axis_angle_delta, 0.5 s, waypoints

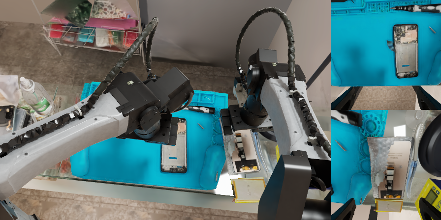R 364 -202 97, 2 0 -100, 29 -96 1, 90. L 290 29 146, 24 4 -97, 7 -100 -2, 89. Camera 38 -59 753, 46 9 -88, 19 -98 0

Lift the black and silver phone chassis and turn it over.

right position: -1.6 0.9 1.4; rotation: -0.14 0.93 -0.35 2.4; gripper: 9.3
left position: 1.2 -4.9 -9.4; rotation: -0.09 -0.05 0.99 5.6; gripper: 8.8
